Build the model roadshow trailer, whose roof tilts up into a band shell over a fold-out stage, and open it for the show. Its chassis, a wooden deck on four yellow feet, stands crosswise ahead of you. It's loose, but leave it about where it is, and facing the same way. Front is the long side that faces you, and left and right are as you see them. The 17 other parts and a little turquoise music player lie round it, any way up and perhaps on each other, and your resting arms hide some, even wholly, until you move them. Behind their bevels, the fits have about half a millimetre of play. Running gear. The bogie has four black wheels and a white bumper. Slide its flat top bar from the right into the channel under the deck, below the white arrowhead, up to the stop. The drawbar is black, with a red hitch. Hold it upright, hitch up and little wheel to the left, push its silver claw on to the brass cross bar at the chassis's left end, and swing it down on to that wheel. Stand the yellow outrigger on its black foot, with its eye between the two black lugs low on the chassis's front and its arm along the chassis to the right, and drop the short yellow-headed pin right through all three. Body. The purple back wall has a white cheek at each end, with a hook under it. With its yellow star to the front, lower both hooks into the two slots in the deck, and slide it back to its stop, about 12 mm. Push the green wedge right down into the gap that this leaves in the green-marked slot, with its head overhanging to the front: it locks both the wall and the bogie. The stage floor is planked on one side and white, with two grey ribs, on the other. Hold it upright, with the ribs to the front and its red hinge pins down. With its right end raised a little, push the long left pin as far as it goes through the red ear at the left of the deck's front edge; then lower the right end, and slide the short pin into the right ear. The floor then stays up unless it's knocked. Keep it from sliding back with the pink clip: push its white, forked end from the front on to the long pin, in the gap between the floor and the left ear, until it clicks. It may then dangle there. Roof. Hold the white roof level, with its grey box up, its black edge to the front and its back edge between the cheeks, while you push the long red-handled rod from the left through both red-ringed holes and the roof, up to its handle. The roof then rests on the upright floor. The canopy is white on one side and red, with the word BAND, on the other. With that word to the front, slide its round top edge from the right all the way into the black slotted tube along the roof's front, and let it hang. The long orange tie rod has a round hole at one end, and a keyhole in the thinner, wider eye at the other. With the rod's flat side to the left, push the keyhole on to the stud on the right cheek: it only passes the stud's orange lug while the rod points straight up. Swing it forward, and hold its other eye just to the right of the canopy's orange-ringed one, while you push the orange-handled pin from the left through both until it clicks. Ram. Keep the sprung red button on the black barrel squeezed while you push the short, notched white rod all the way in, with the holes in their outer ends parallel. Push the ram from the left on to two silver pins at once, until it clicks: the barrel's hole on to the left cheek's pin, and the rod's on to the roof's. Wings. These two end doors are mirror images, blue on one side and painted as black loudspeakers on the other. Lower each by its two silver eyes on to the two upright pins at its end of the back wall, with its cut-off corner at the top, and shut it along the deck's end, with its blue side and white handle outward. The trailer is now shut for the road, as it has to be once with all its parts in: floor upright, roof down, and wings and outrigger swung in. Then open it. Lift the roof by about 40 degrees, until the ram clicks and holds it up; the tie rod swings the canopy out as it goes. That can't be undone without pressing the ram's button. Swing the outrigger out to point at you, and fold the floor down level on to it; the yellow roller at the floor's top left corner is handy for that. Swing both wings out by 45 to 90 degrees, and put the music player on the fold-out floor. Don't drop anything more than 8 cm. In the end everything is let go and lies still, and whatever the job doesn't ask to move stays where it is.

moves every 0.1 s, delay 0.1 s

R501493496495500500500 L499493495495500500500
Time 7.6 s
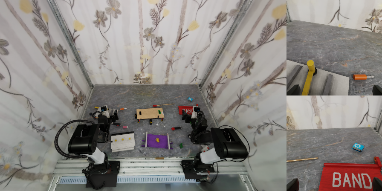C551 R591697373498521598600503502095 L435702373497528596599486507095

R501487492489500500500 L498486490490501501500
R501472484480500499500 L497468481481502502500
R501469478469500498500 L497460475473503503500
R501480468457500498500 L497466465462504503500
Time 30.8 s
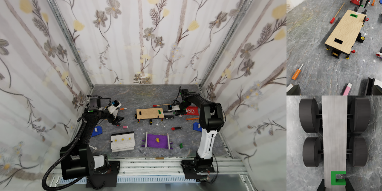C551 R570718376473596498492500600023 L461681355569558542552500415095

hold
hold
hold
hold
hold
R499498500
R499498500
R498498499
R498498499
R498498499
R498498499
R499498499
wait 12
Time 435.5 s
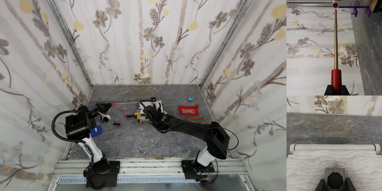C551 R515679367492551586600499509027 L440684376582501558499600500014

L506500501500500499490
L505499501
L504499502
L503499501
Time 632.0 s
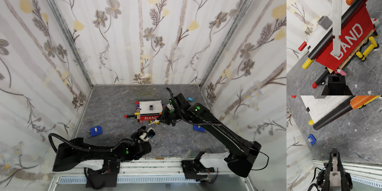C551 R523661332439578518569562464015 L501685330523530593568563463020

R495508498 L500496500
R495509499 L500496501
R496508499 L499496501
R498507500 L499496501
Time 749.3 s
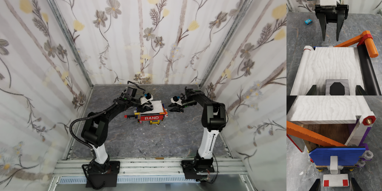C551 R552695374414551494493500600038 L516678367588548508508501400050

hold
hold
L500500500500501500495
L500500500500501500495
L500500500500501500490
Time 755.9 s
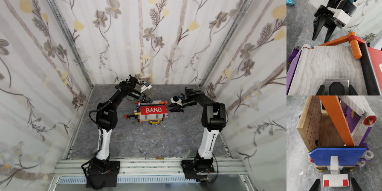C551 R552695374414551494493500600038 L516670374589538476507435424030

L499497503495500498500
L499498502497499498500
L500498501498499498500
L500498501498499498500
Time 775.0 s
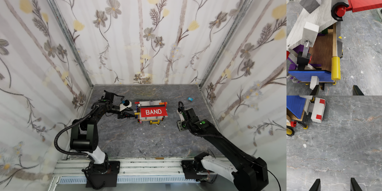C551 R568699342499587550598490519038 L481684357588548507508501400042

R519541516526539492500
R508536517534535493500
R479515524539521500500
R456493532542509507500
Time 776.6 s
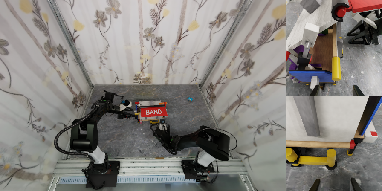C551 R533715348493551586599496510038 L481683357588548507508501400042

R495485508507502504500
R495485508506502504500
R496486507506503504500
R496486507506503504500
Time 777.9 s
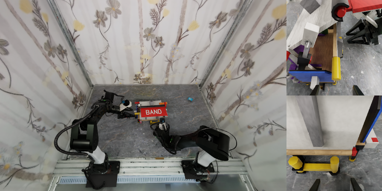C551 R532712349492547588600499509038 L481683357588548507508501400042

R500496502
R500498501
R501498500
R501498500
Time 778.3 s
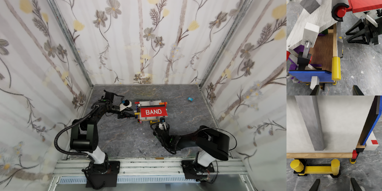C551 R532711350492546588600500509038 L481683357588548507508501400042

hold
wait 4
L500499499
hold
hold
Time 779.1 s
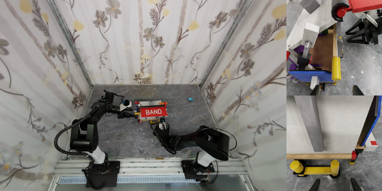C551 R532711350493545589600499508038 L481683357588548507508501400042

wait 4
R500503506
R500505511
R499507512
R497510512
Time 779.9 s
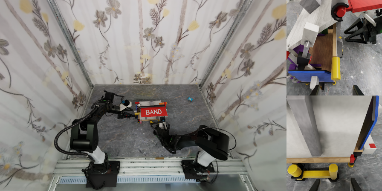C551 R533711352494544589600499507038 L481683357588548507508500400042

R493508510
R492506510499498501500
R491505510499498502500
R491504509499497502500
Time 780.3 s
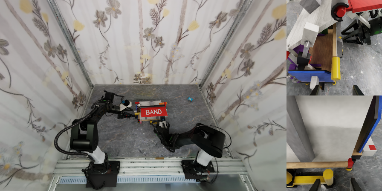C551 R533713355496544590600498506038 L481683357588548507508500400042

R492505508499497502500
R492505508499497502500
R492505506498497501500
R492504504498498501500
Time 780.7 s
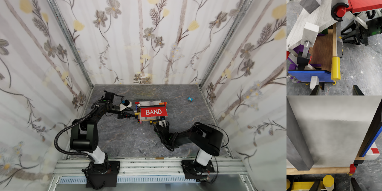C551 R533714357495544590600498506038 L481683357588548507508500400042

R492503503499498501500
R493504502
R494505501
R494504501
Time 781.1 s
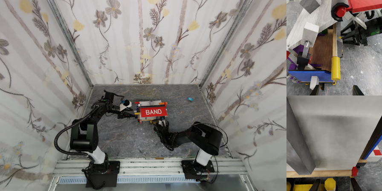C551 R533714357495544590600498506038 L481683357588548507508501400042

R494503501
R494504501
R494504501
R494503501
R494504501
R494504501
R494504501
R494504501
R494504501
R494503501
R496501500
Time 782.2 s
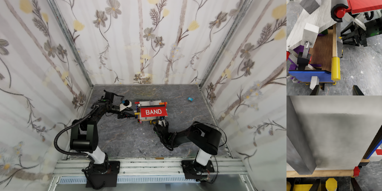C551 R532715357494545589600498507038 L481683357588548507508501400042

R497500500
hold
hold
R499500500499499501495
R499500500499499501495
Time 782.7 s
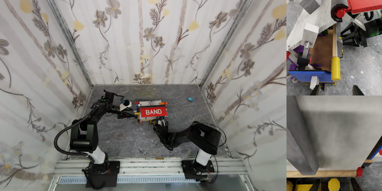C551 R532715357494545589600499508036 L481683357588548507508501400042

R499500500499499501495
R500500500500500500495
R501499500500500500495
R501499501500500500495
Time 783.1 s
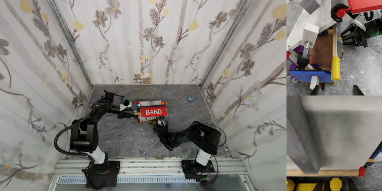C551 R531715357493545589600499509030 L481683357588548507508501400042

R501499501500500500495
R501499501500501500495
R501499500500501500495
R501499501500501500495
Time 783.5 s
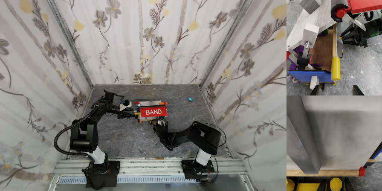C551 R531715357493545589600499509022 L481683357588548507508501400042

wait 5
R502501500
R502501500
R502500500
R502500500
hold
R502500500500500500495
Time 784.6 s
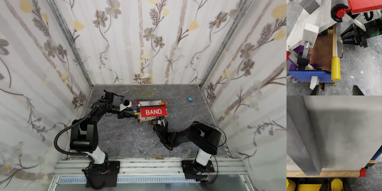C551 R531715357493545589600499509019 L481683357588548507508501400042

R502500500500500500495
R501500500500500500495
R500500499500500501495
R500500499500500501495
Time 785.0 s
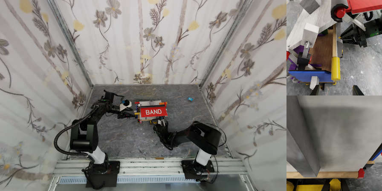C551 R531715358493545589600499508014 L481683357588548507508501400042

R500500499500500500495
R500500499500500500509
hold
hold
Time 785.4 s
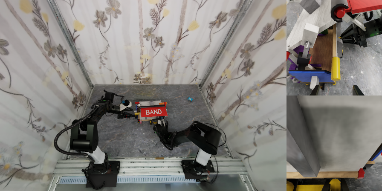C551 R531715358493545589600499508014 L481683357588548507508501400042

hold
R500500497
R499500495
R500500493500501500500
R501500491500503500500
R500500489500503500500
R500500487499503500500
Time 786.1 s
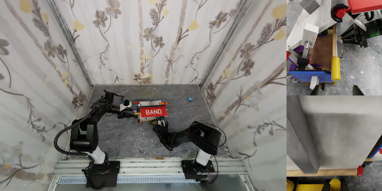C551 R531714357495545589600499506014 L481683357588548507508501400042

R499501487
R499501486499502500500
R498501486499502500500
R497501486499502499500
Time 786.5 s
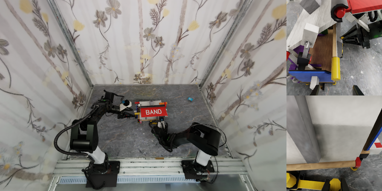C551 R531714354498544590600500502014 L481683357588548507508501400042

R498501488
R497501487498501499500
R496501487
R495501486498501499500
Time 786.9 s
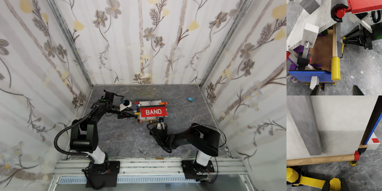C551 R531714352502544590600499498015 L481683357588548507508501400042

R495501487
R494501487498500500500
R494502487499500500500
R493502486499501500500
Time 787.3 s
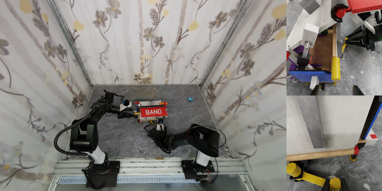C551 R530714350504544590600499496015 L481683357588548507508501400042

R493502488
R493502489
R492502490499501500500
R492502489499502500500
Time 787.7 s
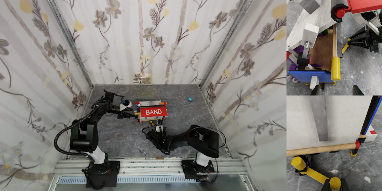C551 R529714347505545589600499495015 L481683357588548507508501400042

R493502491
R492503491499502500500
R492503492
R491503492499502500500
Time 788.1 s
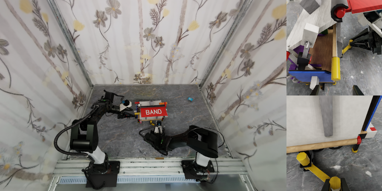C551 R527714345508545589600498492014 L481683357588548507508501400042

R492503493
R491503493499502501500
R490502493
R489502493499502501500
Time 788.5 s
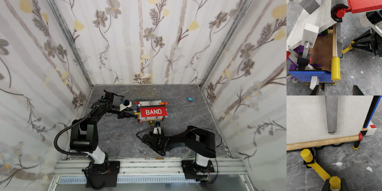C551 R526714344510545589599498490014 L481683357588548507508501400042

R490502494
R490502495500502501500
R488502495500502502500
R486502494
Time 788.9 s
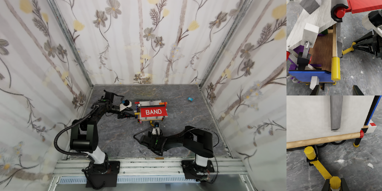C551 R524714343513545588599497487014 L481683357588548507508501400042

R487501495499501503500
R486501495499501503500
R484501495499501503500
R483501495500501503500
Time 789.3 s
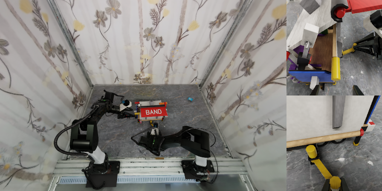C551 R523714342517545588599495484014 L481683357588548507508501400042

R482501496500501504500
R481501496500501505500
R481501497500500505500
R482501497500500505500
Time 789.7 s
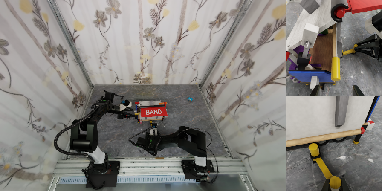C551 R521714341519544588598495481015 L481683357588548507508501400042

R484501498500500505500
R486501499500499505500
R487501499500499505500
R488501499500499505500
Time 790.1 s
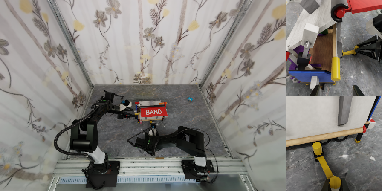C551 R520714341520544587598495481015 L481683357588548507508501400042

R487501499500499505500
R487501499500499504500
R488501499500499504500
R488501499500498504500
R488501500500498504500
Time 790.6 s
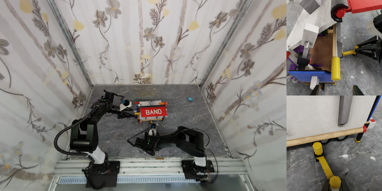C551 R520714341520544587598495480015 L481683357588548507508501400042

R488501500500498504500
R488501499500498504500
R488501499500498504500
R488501499500498504500
R488501499500498504500
R487501499500498504514
R488501500500499504500
R492502499499499501496
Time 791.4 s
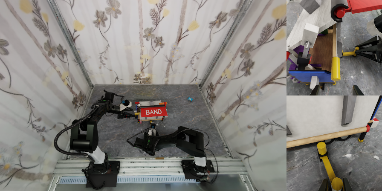C551 R516713341516545588598502481028 L481683357588548507508501400042

R501505498498500497495
R504507497498500496495
R505507497498500495500
R506506497498500495500
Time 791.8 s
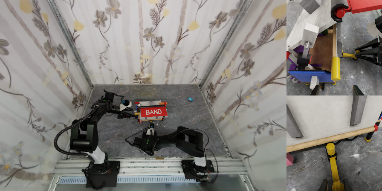C551 R515713342515545588598503481018 L481683357588548507508501400042

R506506497499500495500
R507505497499500495500
R507505497499500495500
R507505497499500495500
R507505497499500495500
R507505497499500495500
R507505497499500495500
R506503498499500496500
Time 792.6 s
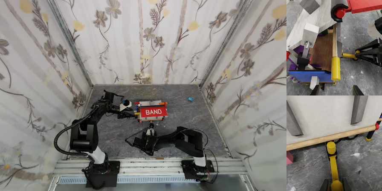C551 R515714341516545588598502482018 L481683357588548507508501400042

R505502499
R504501499
R503501499
R503501499
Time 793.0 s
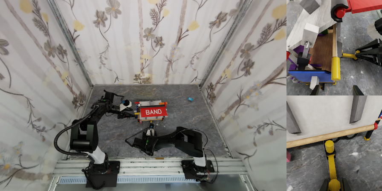C551 R515714341516545588598500482018 L481683357588548507508501400042

R503501500
R503501500
R503501500
R503501500
R503501499
R503501499
R503501500
R503501500
R502501500
R503501500
R503501500
R503501500
R504501500
R505501501
R506501501
R508501501
R507500501
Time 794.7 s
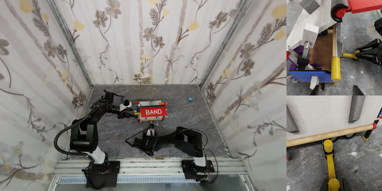C551 R516715341517545588598499482018 L481683357588548507508501400042

R506499501500499500500
R505497501
R504496502
R502493502
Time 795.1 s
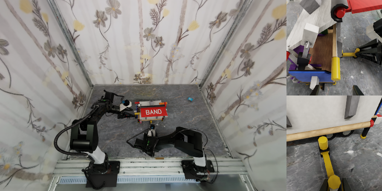C551 R518717340517545587598496483018 L481683357588548507508501400042

R500492503501499503500
R500491503
R501492502
R500491503
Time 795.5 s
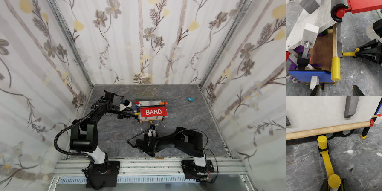C551 R518717340516545588599497483018 L481683357588548507508501400042

R501492503
R501492502
R501492502
R501492502
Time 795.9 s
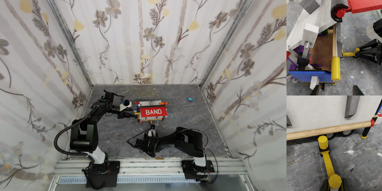C551 R518717340516545588599497483018 L481683357588548507508501400042

R501491502
R501491502
R500493502
R501495502
R501496502
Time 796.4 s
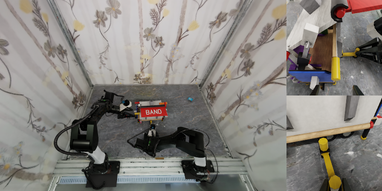C551 R518715340516545588599498483018 L481683357588548507508501400042

R501496502
R501496502
R501496502
R501496502
R501497502
R500498501
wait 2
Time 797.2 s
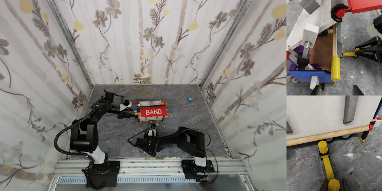C551 R518715341515545588599499483018 L481683357588548507508501400042

hold
R500500499499500500506
R500500499499500500506
R500500499500500500516
R500499499500500500513
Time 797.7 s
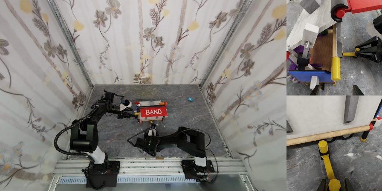C551 R518715341515545588599499483030 L481683357588548507508501400042

R498494492500500500510
R497489484
R502481475
R506475468
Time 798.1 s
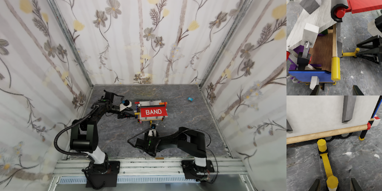C551 R518714339515546588599498484039 L481683357588548507508501400042

R535471475500506500500
R562471484500511499500
R584478497497516497500
R593486506495518495500
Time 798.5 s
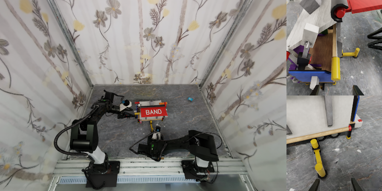C551 R527705331517547587598501480039 L481683357588548507508501400042

R591499514489518497500
R586508515485516499500
R570522520478505506500
R551533525474493513500
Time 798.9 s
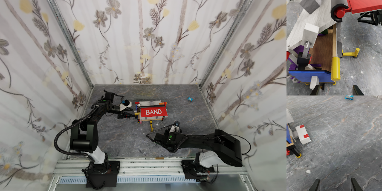C551 R560703337536555576591499458039 L481683357588548507508501400042

R514529532481473516500
R480518540490456518500
R453498543505444515500
R445481545516442512500
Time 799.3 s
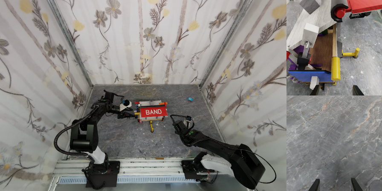C551 R574713346514574565596507471039 L481683357588548507508501400042

R445466540527443506496
R448456537534446502500
R455453529539452498500
R459452524542456495500
